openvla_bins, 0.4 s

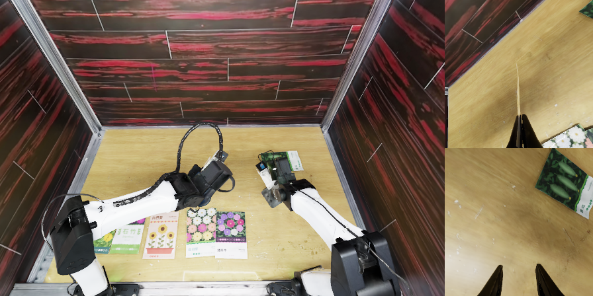R 189 159 870, 2 17 98, 84 -53 8, 37. L -63 83 816, -3 -24 97, 81 57 17, 4. Camera 883, -1 -63 -77

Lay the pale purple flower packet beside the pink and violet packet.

92 135 118 153 139 133 139 113 126 127 123 116 104 0
